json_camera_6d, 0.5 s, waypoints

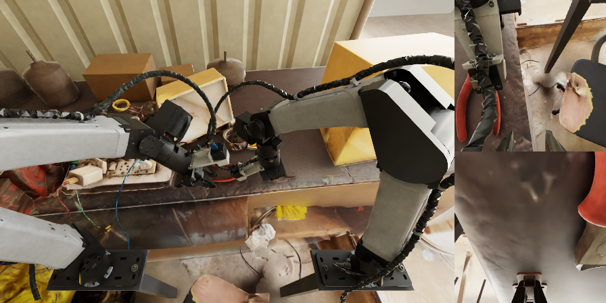R 137 78 628, 22 59 78, -13 -77 62, 8. L -41 75 533, 67 50 55, -5 77 -63, 29. Camera 557, 0 -62 -78
{"right": {"position": [0.137, 0.078, 0.628], "rotation": [-0.968, 0.235, 0.092, -0.129, -0.773, 0.621], "gripper": 0.008}, "left": {"position": [-0.041, 0.075, 0.533], "rotation": [0.742, -0.395, -0.541, -0.052, 0.771, -0.634], "gripper": 0.029}}

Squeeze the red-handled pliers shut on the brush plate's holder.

{"right": {"position": [0.137, 0.056, 0.601], "rotation": [-0.969, 0.231, 0.086, -0.129, -0.774, 0.620], "gripper": 0.000}, "left": {"position": [-0.041, 0.075, 0.533], "rotation": [0.743, -0.396, -0.540, -0.051, 0.771, -0.634], "gripper": 0.030}}
